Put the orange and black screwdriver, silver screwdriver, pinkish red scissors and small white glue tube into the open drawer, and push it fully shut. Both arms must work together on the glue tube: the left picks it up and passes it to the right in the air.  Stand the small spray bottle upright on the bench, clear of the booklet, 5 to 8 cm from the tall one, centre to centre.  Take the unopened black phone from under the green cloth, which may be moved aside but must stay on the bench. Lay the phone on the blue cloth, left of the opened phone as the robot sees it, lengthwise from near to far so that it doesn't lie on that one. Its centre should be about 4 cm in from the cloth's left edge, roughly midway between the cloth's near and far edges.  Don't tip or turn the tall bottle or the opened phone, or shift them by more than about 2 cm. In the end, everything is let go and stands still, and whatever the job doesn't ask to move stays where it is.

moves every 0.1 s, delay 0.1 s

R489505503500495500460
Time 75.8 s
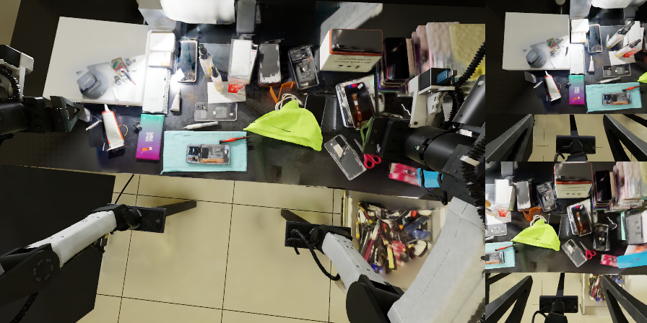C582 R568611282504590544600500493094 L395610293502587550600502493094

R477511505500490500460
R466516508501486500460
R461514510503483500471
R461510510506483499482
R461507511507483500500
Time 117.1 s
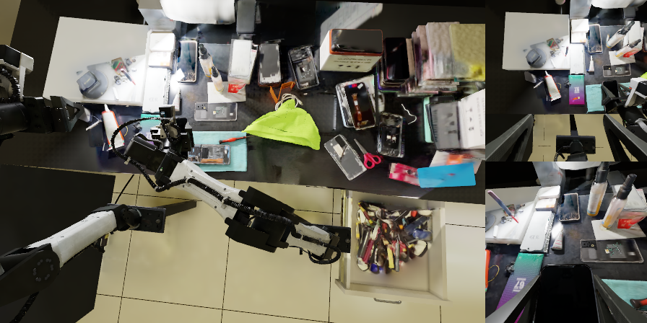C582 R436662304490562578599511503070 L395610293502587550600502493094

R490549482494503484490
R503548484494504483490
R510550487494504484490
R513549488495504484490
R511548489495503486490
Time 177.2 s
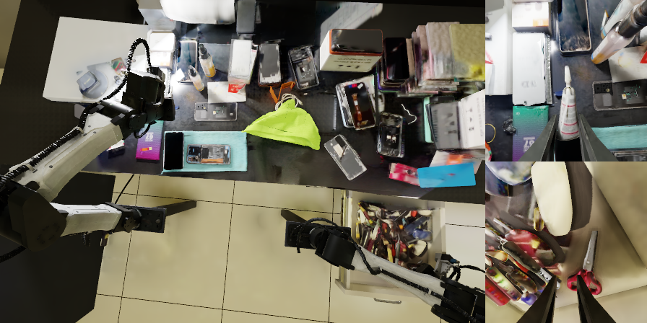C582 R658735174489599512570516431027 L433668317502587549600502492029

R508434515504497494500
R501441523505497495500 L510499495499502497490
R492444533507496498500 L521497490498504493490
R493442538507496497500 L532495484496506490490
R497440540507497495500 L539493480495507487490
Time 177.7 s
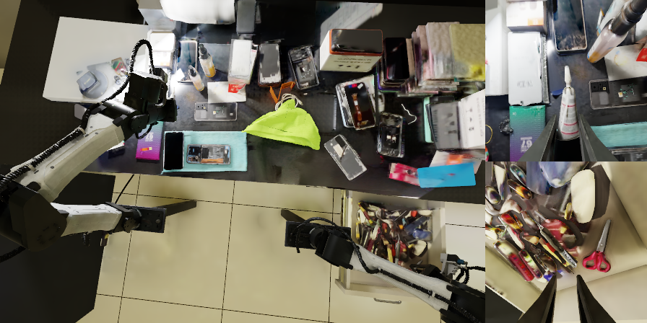C582 R652723178483598514570522432027 L436668316505587548599500489029

R497440539507498495500 L541492478494507485490
R496441539508499496500 L541491477493506484490
R494443539508499496500 L541490476493506484490
R490444540509499497500 L541488476493505484490
R488444541509499497500 L542488476493506483490
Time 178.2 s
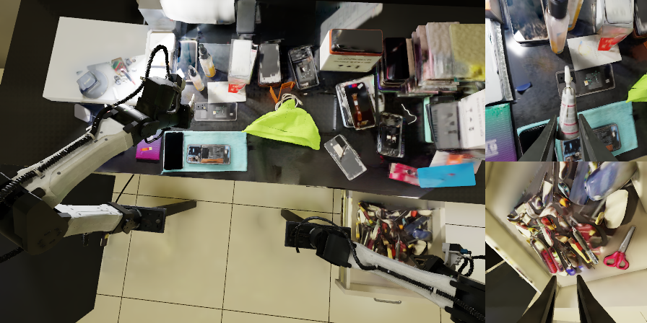C582 R645712190478596518571528435027 L451667309523588541597485480029

R488445542509499497500 L542488477493505483490
R487445542509499497500 L543488479493505482490
R486446543509499498500 L545487480494505482490
R485447543509499498500 L547487483494505481490
R483447543510500499500 L548488485494505481490
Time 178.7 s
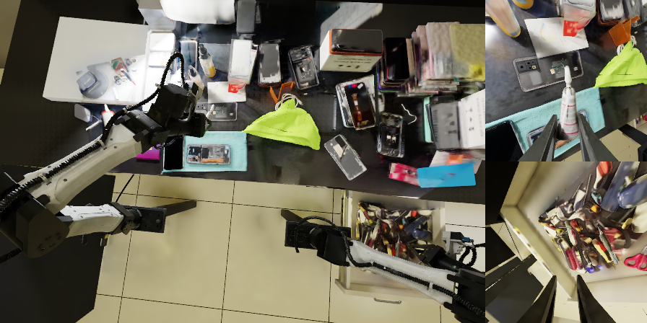C582 R637701202473594522570535438027 L466665299539587531591467475029

R481447543510500499500 L548489486494505481490
R480448543510500499500 L549491485494505481490
R478449543510500499500 L549490485494505480490
R477450543510500500500 L550489485495505480490
R475451543510500500500 L550489486495505479490
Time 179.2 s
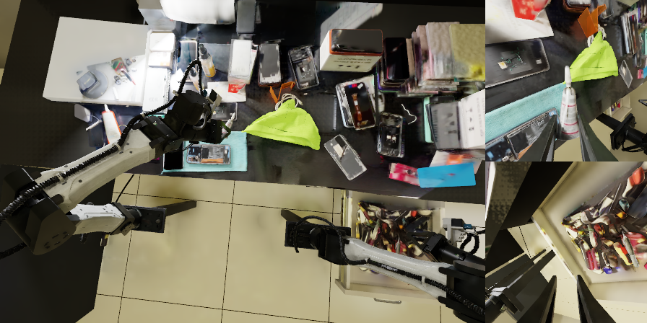C582 R629690214467591526569542441027 L482664292556580521582450473029

R473451543511500501500 L550489487495505479490
R471452542511501501519 L550489487494505479490
R470453542511501501519 L550489486494505480490
R467455541511501501509 L550487486494505479490
R466456541511501501500 L551485487495505478490
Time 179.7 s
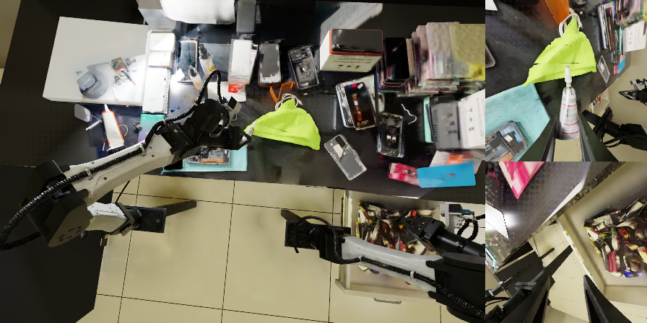C582 R619680226461587530567549444046 L499664286570571511571434474029

R465457540511501502500 L551484488495504478490
R464458539511501502500 L551483488495504478490
R463460538511501502500 L551482488495504478490
R461460538512502502500 L550481487496505477490
R460461538512502502500 L550481488496504477490
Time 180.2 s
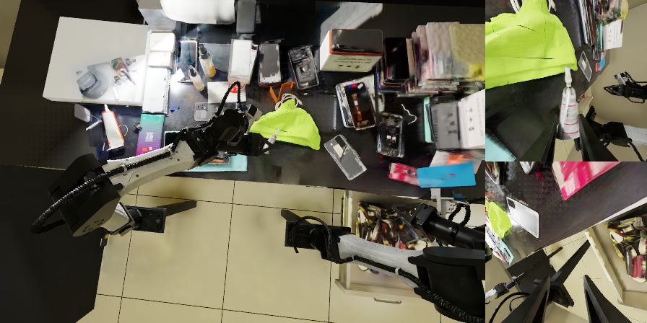C582 R607671238455583533565556448046 L516665280582558503557421478029

R460461538512502502500 L549480488496504477490
R460462537512502503500 L549480489496504478490
R460462537512502503500 L549479489496504479490
R459463536512502504500 L548480490498503484490
R458463536512502504500 L546482490500502488490
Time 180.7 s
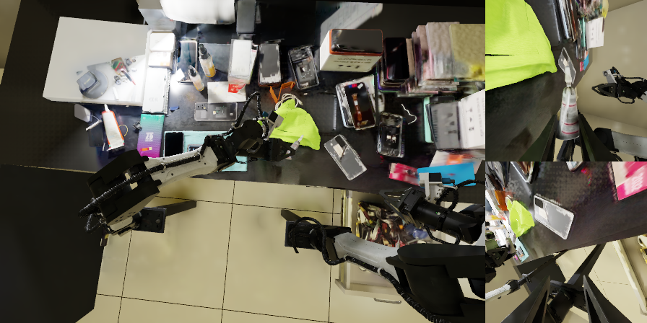C582 R594664249450579536563561452046 L533665275591542498541410483029

R458463535512503504500 L544484491501502491490
R458463535512503505500 L541489495501500493490
R458463535513503505500 L525494500501499496490
R458463534513503506500 L511499503500498498490
R457467534513503506500 L501502505
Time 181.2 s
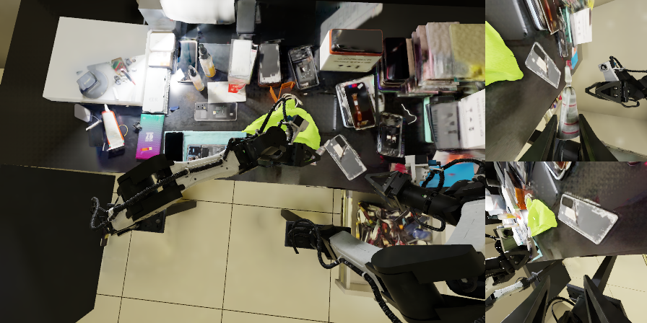C582 R580656260445574538560567456046 L549661270594533493532407481029

R458469534513504506500 L499502506
R470475527513504504500 L499502505
R477481527514504501500 L499502505
R480486527514504499500 L500502504
R478488528514502498500 L500502503
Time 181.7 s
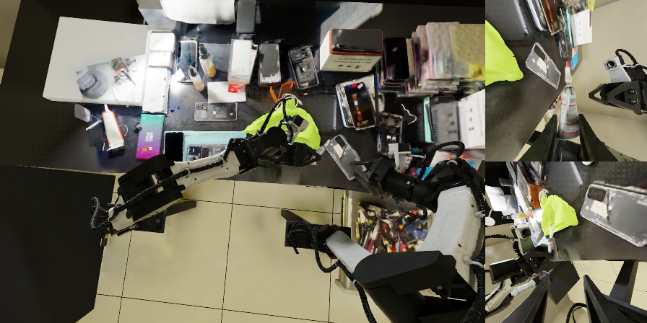C582 R567653267439569539553572455046 L549661270594534494532407482029

R484485525515502498500
R489486523516502498500 L500498501
R491487521515502497500 L501496500
R489488519515501497500 L501496500
R490486519516500497500 L501497500
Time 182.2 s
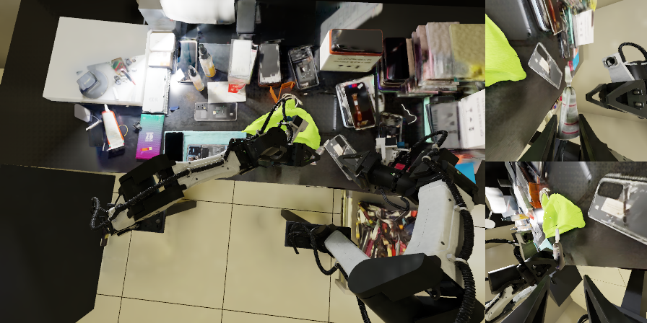C582 R562655272439569540551572453046 L549662271594534495533407482029

R492485518516500497500 L500497501
R492485518516500497500 L500497500
R491485518516499497500
R491484516516499497500
R493482515516499497500
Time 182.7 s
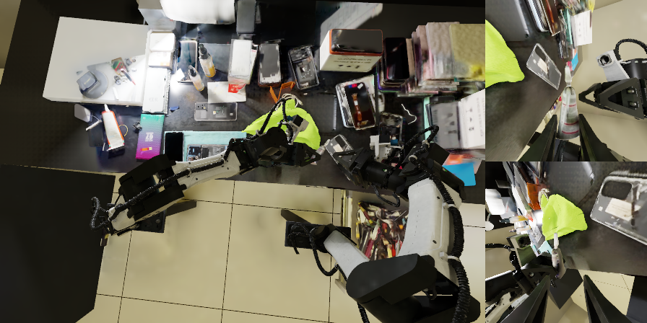C582 R560658274440569540551572452046 L549661271594533495532407482029

R495480513516499497500
R496479512516498497500
R495479511516498497500
R495479511516498497500
R495481509514498498500
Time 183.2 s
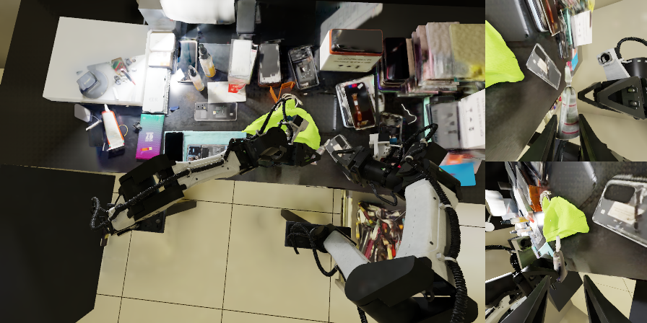C582 R559657276441569543552573455046 L549661271594533495532407482029

R497486507510499499500
R498492504506499500500
R499497502
hold
hold
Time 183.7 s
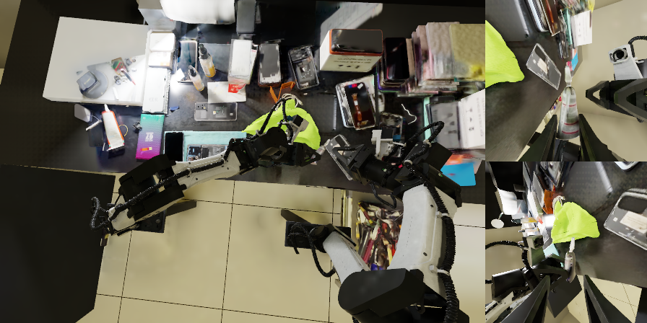C582 R558653278441564549552577462046 L549661271594533495532407482029

hold
hold
R494510504
R489519508
R490518508
R495515511
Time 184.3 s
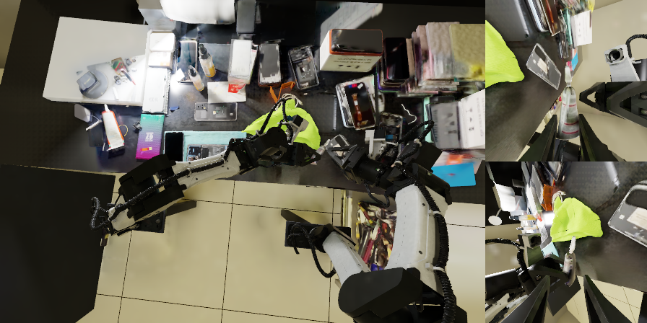C582 R554656278439564547553577464046 L549661271594533495532407482029

R498512514501503498500
R497514513500503498500
R499511511499503498500
R502510511499504498500
R503510510499504498500
